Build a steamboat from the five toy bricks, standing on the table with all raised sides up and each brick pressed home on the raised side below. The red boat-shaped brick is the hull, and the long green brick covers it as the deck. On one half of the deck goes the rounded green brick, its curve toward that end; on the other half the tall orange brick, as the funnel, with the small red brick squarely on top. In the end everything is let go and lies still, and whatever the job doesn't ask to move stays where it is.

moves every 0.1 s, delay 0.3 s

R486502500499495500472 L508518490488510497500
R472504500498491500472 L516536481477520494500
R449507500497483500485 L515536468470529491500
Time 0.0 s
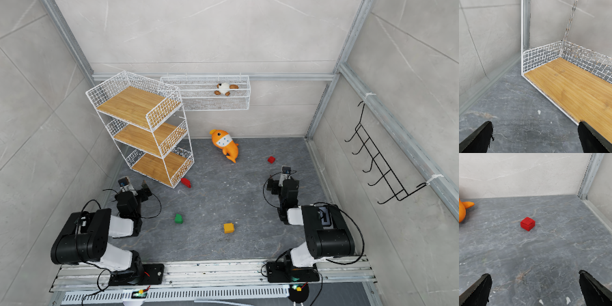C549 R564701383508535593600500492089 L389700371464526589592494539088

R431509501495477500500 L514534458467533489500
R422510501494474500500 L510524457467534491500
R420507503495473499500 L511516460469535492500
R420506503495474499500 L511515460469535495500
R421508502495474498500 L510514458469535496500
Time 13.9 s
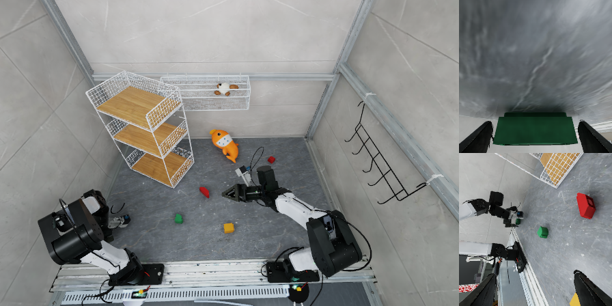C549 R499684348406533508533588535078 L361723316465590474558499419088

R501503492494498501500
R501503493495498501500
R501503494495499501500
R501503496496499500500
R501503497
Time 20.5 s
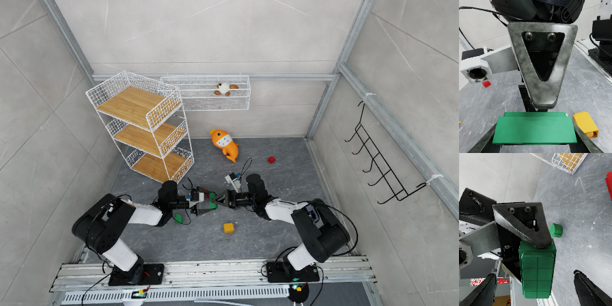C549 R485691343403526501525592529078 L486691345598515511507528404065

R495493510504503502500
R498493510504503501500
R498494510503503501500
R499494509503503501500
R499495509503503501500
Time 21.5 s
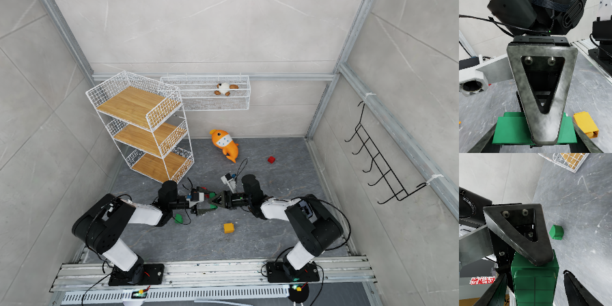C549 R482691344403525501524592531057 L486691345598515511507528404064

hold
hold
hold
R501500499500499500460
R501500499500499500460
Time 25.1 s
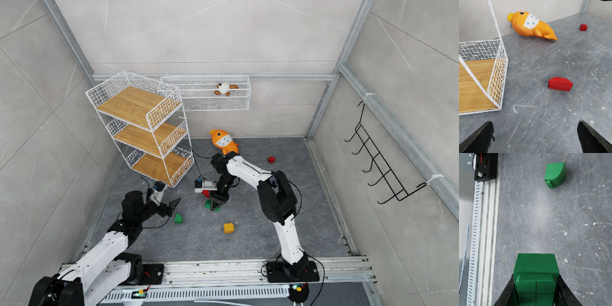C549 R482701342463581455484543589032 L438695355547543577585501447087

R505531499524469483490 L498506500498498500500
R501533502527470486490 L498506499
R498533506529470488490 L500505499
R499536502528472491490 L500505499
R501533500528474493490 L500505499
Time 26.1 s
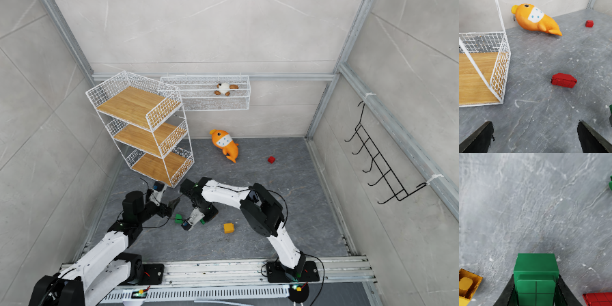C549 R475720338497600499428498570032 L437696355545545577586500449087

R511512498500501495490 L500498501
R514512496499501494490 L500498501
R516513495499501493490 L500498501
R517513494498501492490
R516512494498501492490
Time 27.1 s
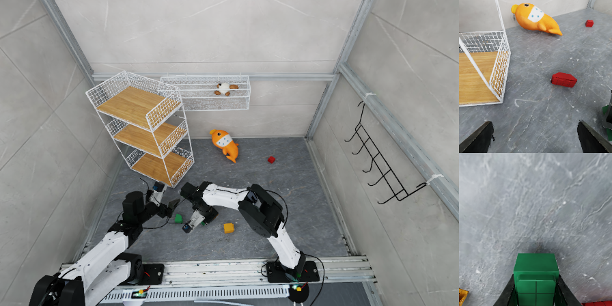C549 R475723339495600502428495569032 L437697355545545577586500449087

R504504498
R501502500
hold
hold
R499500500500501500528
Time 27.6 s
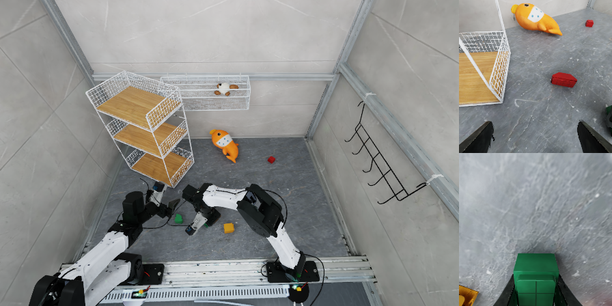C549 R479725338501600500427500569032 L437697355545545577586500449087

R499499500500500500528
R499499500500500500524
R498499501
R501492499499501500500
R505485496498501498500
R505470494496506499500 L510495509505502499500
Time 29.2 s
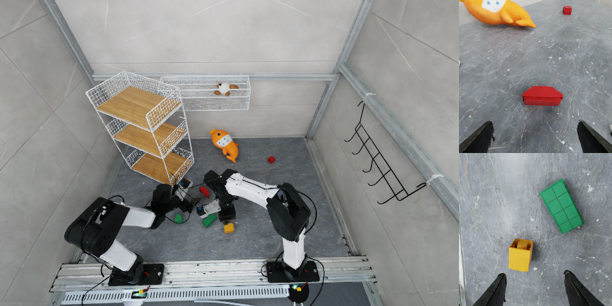C549 R500708333489598481488517598058 L462712367561547564573499431087

R528478492495546519500 L502497503
R528480492497545519500 L501499502
R528481493498545518500 L501499502
R530482492500544517500
R530483493502542516500
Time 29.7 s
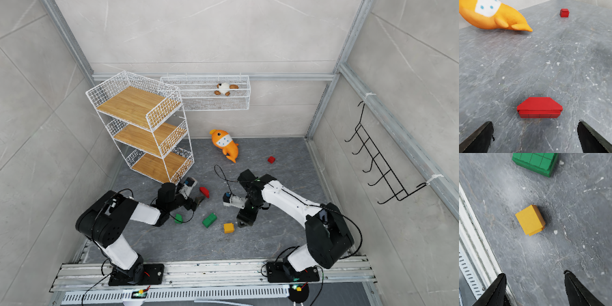C549 R518702329464593488544528585058 L464712369561546565572500431087

R524485496504533514500
R519488498506524511500
R507492499504513508500
R500495499503505506500
R496496499502501505500
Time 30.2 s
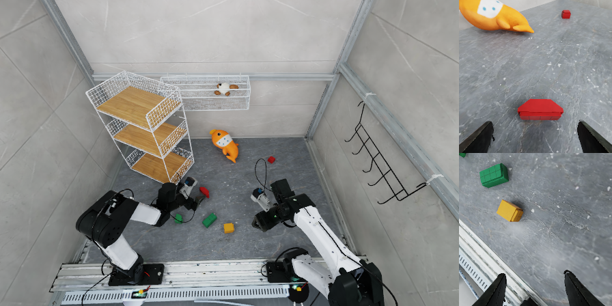C549 R533698326452587513577535554058 L464712370561545565573500432087

R495497500502500505500
R495497500503499505500
R495497500503499505500
R496496501504499504500
R497496503504499503500
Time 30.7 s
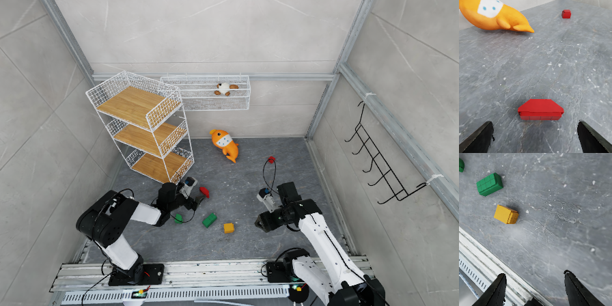C549 R534697325451586515579537549058 L464712370560545565573500432087

R498497503503499501500
R499499503
hold
hold
hold
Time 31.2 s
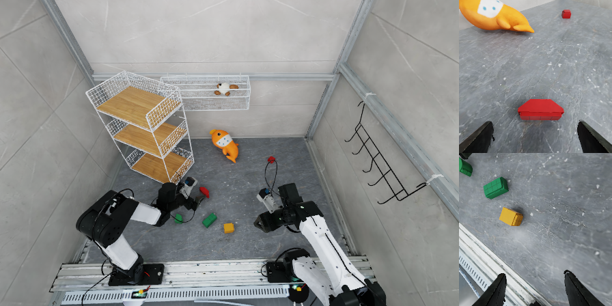C549 R533696326448583518578538550058 L464712370560545565573500432087

hold
L503501503
L506502506
L512505510501500499500
L515507512
L517508514
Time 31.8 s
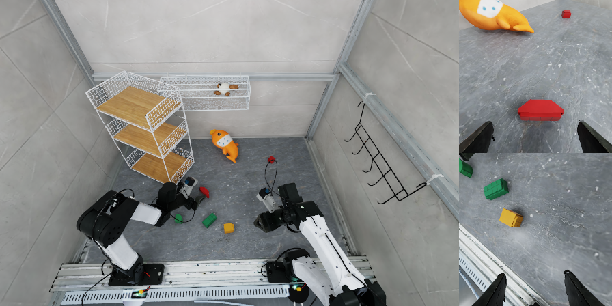C549 R533696326448583518578538550058 L465712370561546565573500432087

L517506515503499498500
L511510512503498498500
L504516507503498498500
L499520501500498500500
L497518500499499500500
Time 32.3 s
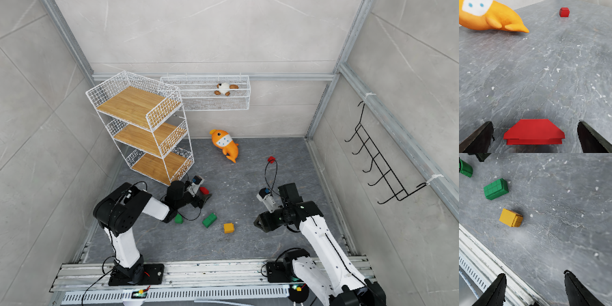C549 R533696326448583518577538551058 L473717375562545564572500430087

L497509500
L498503500
L498499500
L498499500
L497500500
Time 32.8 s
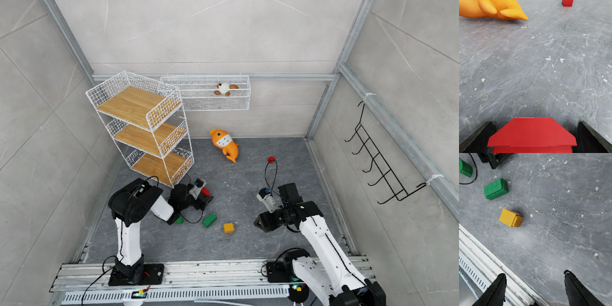C549 R533696326448583518578538551058 L473724375562546564572500431087

L497501499
L498501499
L498501498
L498502498
L498502498
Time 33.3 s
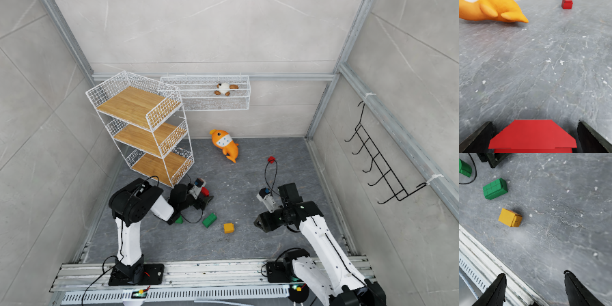C549 R533696326448583518578537551058 L473723375562545564572500431087

L499502498
hold
hold
hold
hold
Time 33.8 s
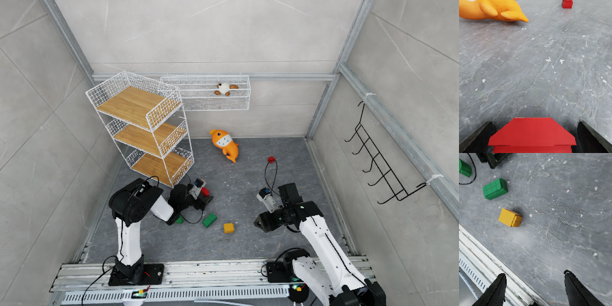C549 R533696326448583518578537551058 L472724375562546564572499431087

L500500499500500500460
L501499500500500500460
L501499500500500500460
L500499501500500500460
L500498501500499500460
L500498501500500500460
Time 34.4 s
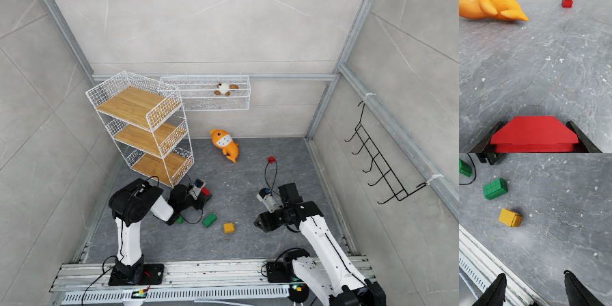C549 R533696326448583518578537551058 L472724374562546564572499431063

L499498496497500502490
L497497493494501504490
L496498486489506509490
L495499481485510513490
L496498477481518518490
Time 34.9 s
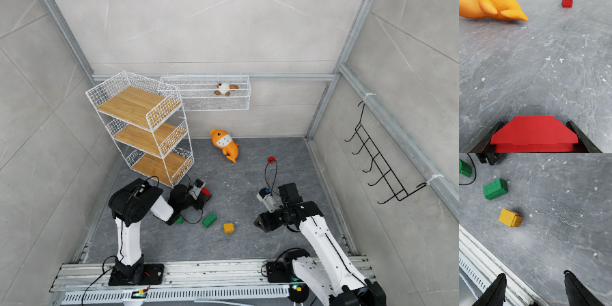C549 R533696326448583518578537551058 L472724374561547563572499431063

L493498476478524522490
L492496477478527526490
L490497475478529528490
L490498472479530530490
L489499471481530531490
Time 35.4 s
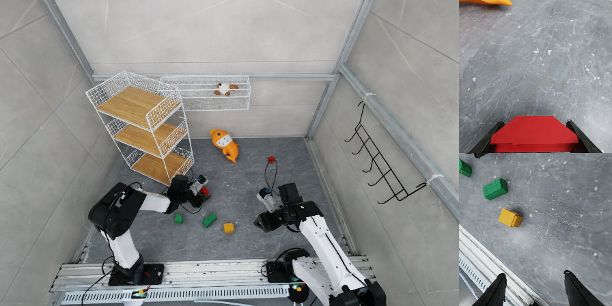C549 R533696326448583518578537551058 L472718372560567543560498420063

L489506470482531534490
L486511470482530536490
L487512470485531538490
L486508474488531539490
L485506478492531539490
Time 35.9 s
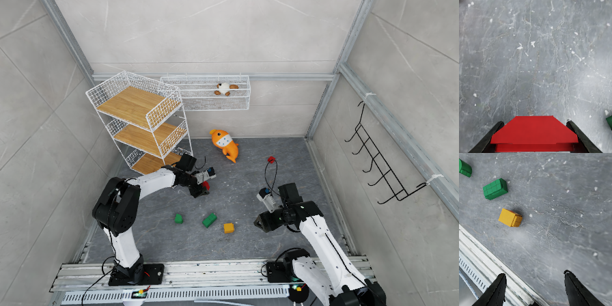C549 R533696326448583518578537551058 L474712372544589515531501405063

L484505481494530540490
L484506484497530540490
L484506487500529540490
L484507491503529540490
L485506494506528540490
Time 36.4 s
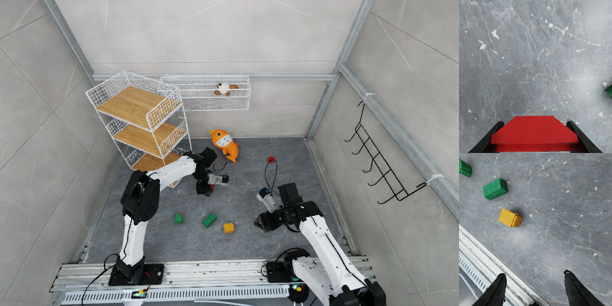C549 R533696326448583518578537551058 L477713371508600503495504400063

L488508497509527537490
L491509498510525534490
L490518495505518525490
L488526492500511518490
L486523494498505512490
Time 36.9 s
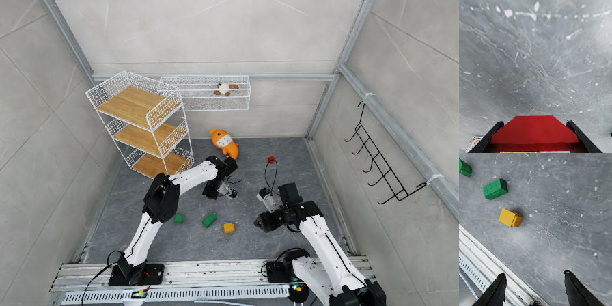C549 R533696326448583518578537551058 L480718369473595517461506408063

L486518495497503509490
L488511497498502507490
L489508497498502507490
L488507496497502507490
L488507495497502507490
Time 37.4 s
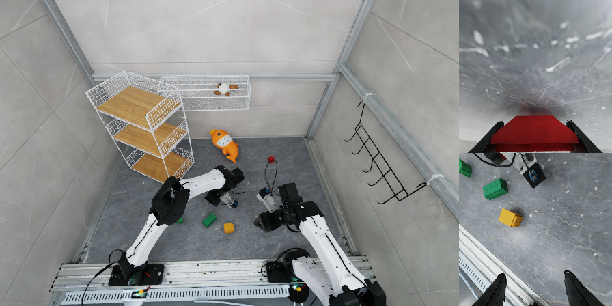C549 R533696326448583518578537551058 L480724368466591522453504412063

L487507494496502508490
L487506494496502508490
L487506494496502508490
L487506494496502508490
L488506493496501507490
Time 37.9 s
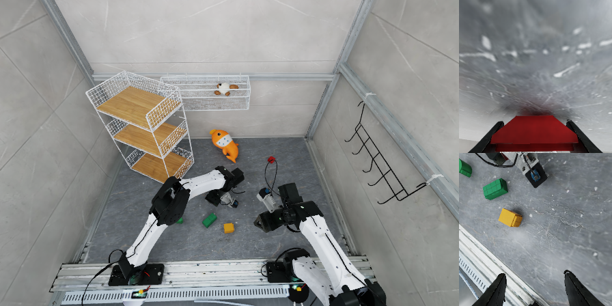C549 R533696326448583518578537551058 L480724369467591523453505412063

L490506493496501506490
L492505494496500504490
L495505494497500503490
L496505495497500501490
L497505495497500501490
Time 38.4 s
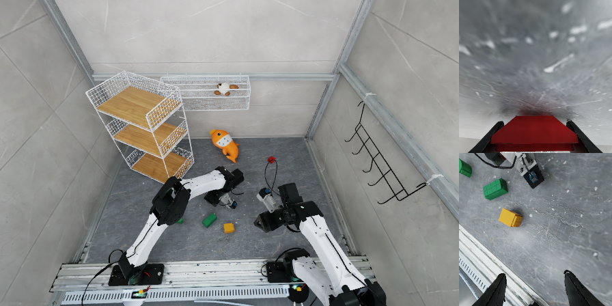C549 R533696326448583518578537551058 L478725368462590523451502413063

L498505495
L498504496
L498504496
L498504496
L499504497
L499504497
L499501497498499500525
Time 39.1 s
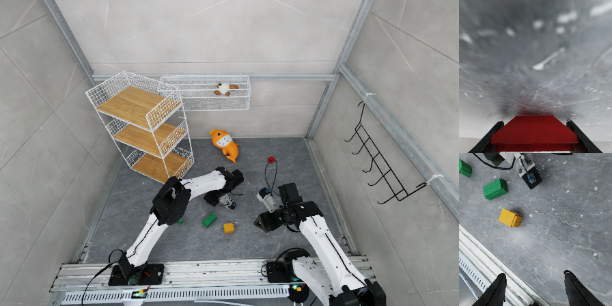C549 R533696326448583518578537551058 L477725368461589523451501413063

L499499497498499500525
L499499497498499500522
L502497500
L500490497498499499500
L497483494497499500500
L498472491495495498500
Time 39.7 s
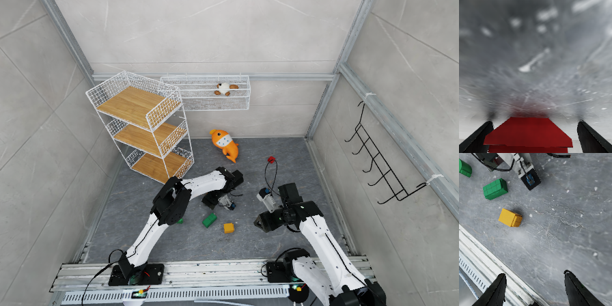C549 R533696326448583518578537551058 L477725367459589522451499413087

L501461491495492495500
L514448489495483484481
L524440485495475474481
L535447476497473466490
L543451470499473461500
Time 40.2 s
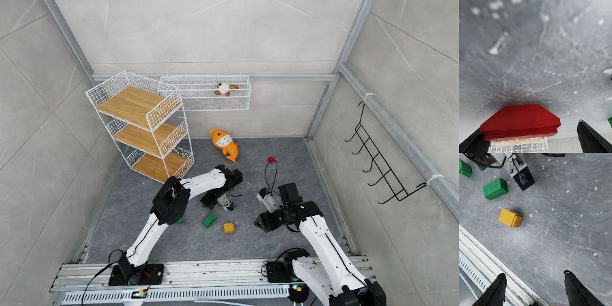C549 R533696326448583518578537551058 L476720364459591512456491411078

L547457465501474459500
L552464466503474457500
L557470466505475456500
L561471468507476455500
L560475469508477454500
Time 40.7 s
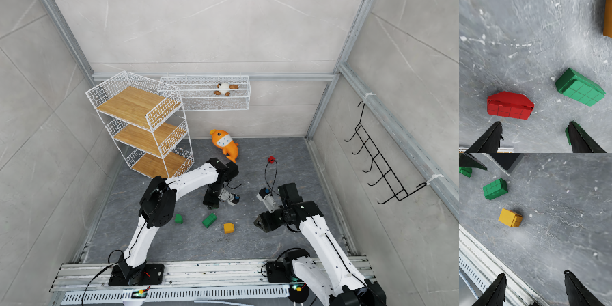C549 R533696326448583518578537551058 L483711350490599495485493401068

L559477470509478454500
L544487472508484464500
L532493475507489473500
L529486492507493479500
L528477504507495482500
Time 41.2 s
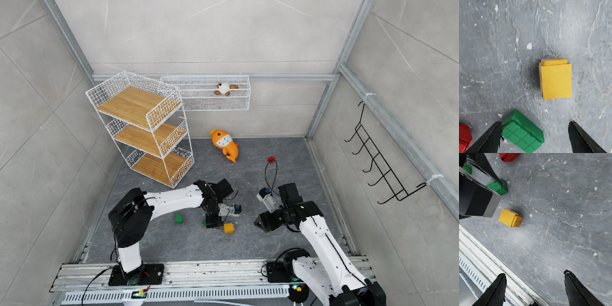C549 R533696326448583518578537551058 L491716329523597497507495400068

L531468514508496482500
L528467513508498484500
L524468511507498486500
L522469510506499487500
L520472510506499488500
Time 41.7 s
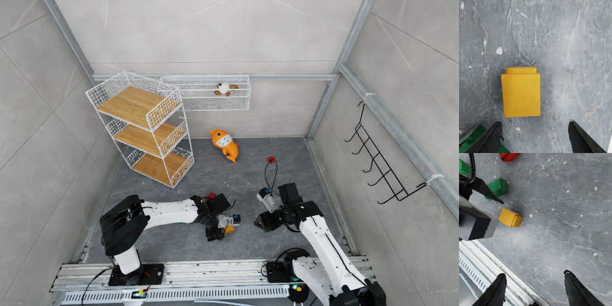C549 R533696326448583518578537551058 L493721324529596499512496401068

L515479508504500491500
L510488505503500495500
L505495502
hold
hold
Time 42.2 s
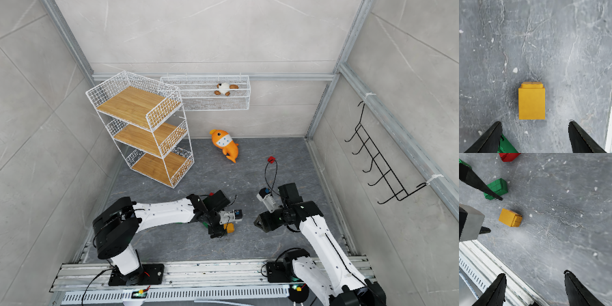C549 R533696326448583518578537551058 L498713327540592505513500401068

hold
L505504503501500499500
L510509505502500497500
L510521505
L508534504
L499543498498500504488
L490545493496500507488
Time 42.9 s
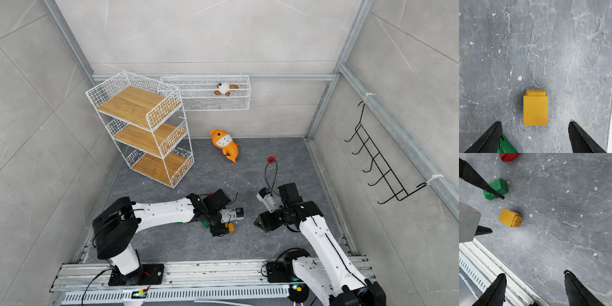C549 R533696326448583518578537551058 L501712329544589508513502401068

L490532493497500506493
L492522495498500504500
L493517496498500503500
L492517496498500504500
L491518495498500504500
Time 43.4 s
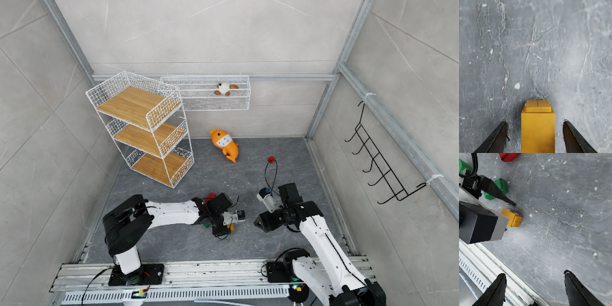C549 R533696326448583518578537551058 L501720329543590507513501401057

L491518495498500505500
L491516495498500504500
L495510497498500503500
L497504499
hold
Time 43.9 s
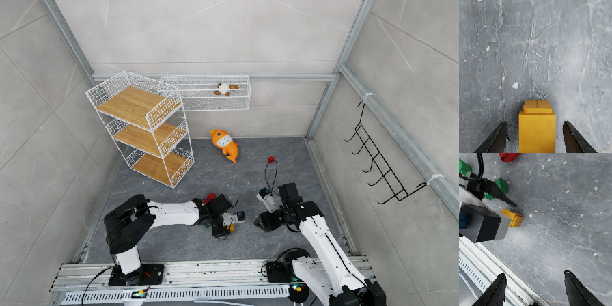C549 R533696326448583518578537551058 L500724328541591505513500401057

hold
hold
L500498500500500500460
L499498500500500500460
L499498500500500500463
L499497500500500500469
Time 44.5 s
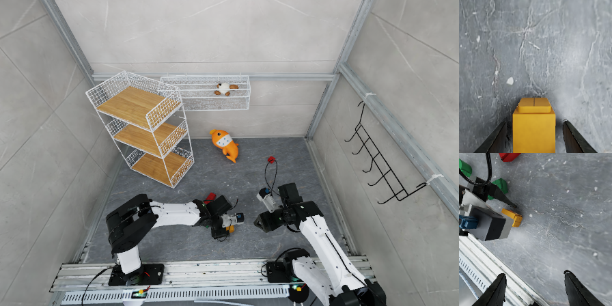C549 R533696326448583518578537551058 L499725328540591505513500401038

L499497500500500500469
L499497500500500500469
L499490500
L499483500
L506471505504499494490
L514460510509499486490
R489493506499499505520 L519451514517499474490
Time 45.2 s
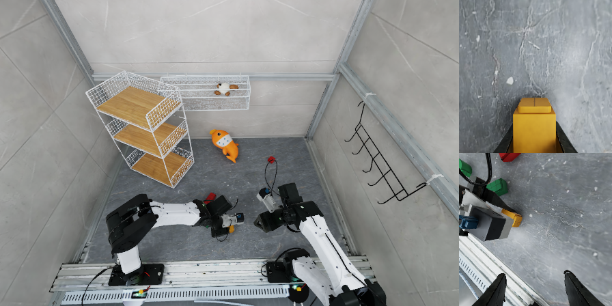C549 R533696326448583518578537551058 L499725327539592504513499401032

R479486512498497509520 L519450516523499466490
R463474523495494515511 L513455514525499463490
R450465530493492519500 L513454517527500462490
R444461534491492521500 L512452517529501461490
R444460533490493522500 L509449517530502461490
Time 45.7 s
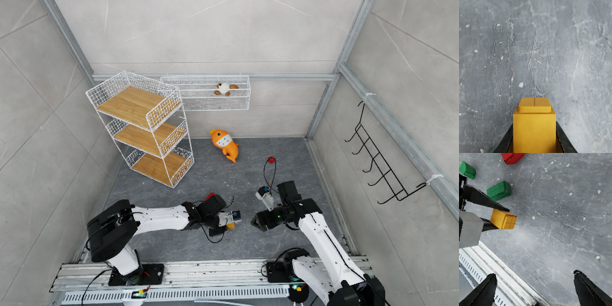C549 R529694329444582514575542551078 L500714328558579517514510402032

R445461533490494521500 L499459520526501468490
R444464533490494520500 L489468521522500475490
R452480522492493514500 L477463530514494486490
R460495511494493509500 L467460537507488494490
R471505500496495506500 L473445539507487493490
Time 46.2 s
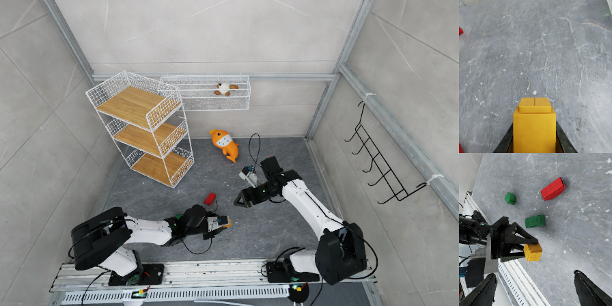C549 R509681344427569498559563551078 L495711331579552533520528406032

R476509497497497504500 L480443535509489492490
R480507498499499504500 L492464521506495495490
R483510497498500503500 L497482511504498498490
R489511497497500502500 L501490504
R493509498497500501500 L502489503503501499490
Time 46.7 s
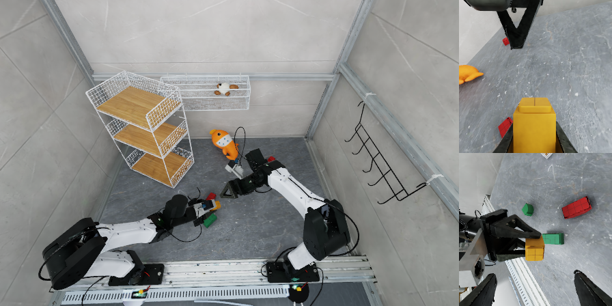C549 R497681347423564492551568552078 L485695344576542550538533414032

R496507498 L503487504504501498490
R497506497 L504485504505501497490
R497506496 L504485504505500497490
R497506496 L502487504504500497490
R498506496 L502490503503500497490
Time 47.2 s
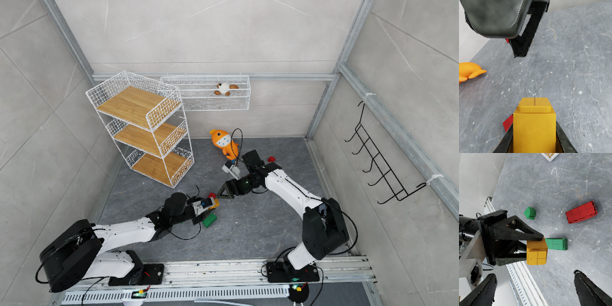C549 R495682348423563492551569551078 L484696344575544549537533413032

R499505497 L502493503502500498490
R499502498 L501497501
hold
hold
hold
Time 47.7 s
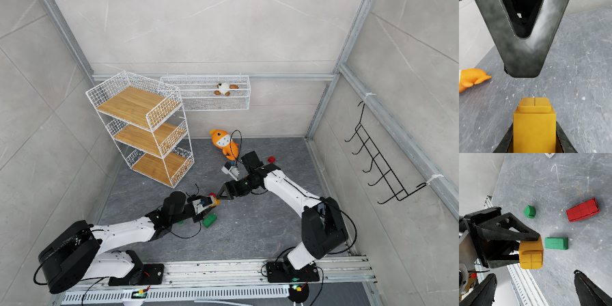C549 R494684347423563490551570550078 L485693345577540550538535414032

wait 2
R496500501501501501500
R492500502502502502500
R488503501503503504500
R485503500503504505500
R484504500504503504500
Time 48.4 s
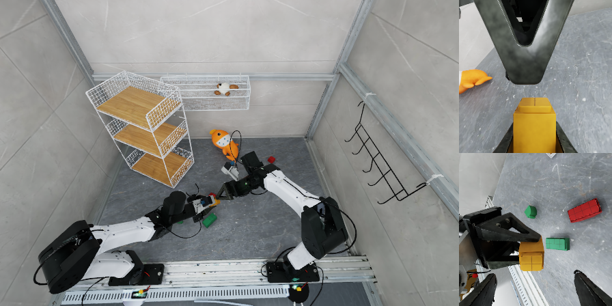C549 R493684346422562490550571550078 L485693345577540550538535414032

R483501501505502504500
R483500503505501503500
R485504504505500501500
R488506504503500500478
R491510504502500498478
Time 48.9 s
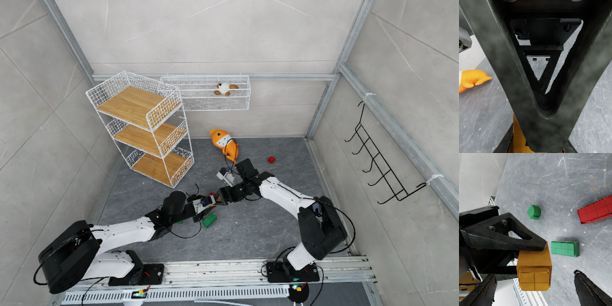C549 R487689343420559489547574549078 L485693345577540550538535414032

R496508505502501498488
R499504506502501498500
R501502506503502498500
R501502506503502498500
R501501506503502498500
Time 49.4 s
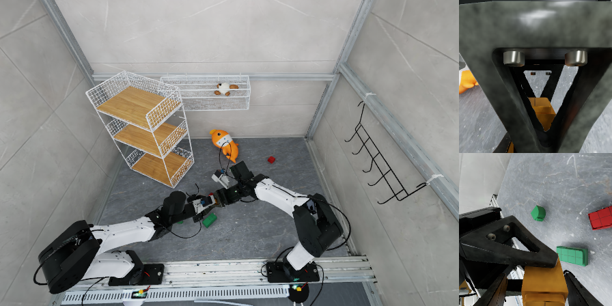C549 R483690342419558487545574550057 L485693345577540550538535414032

R501501506503502498500
R501501506503502499500
R500500505
R500499503
hold
hold
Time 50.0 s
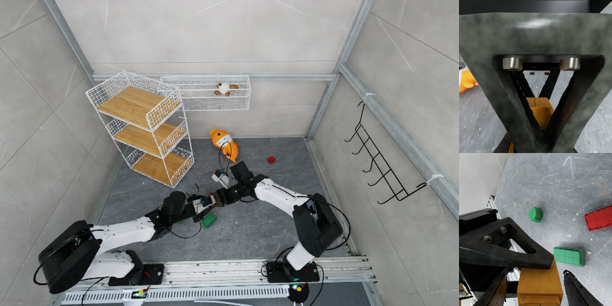C549 R484691343420559489547572551057 L485693345577540550538535414032

hold
hold
R500499499499500500460
R500499499499500500460
R500499499499500500463
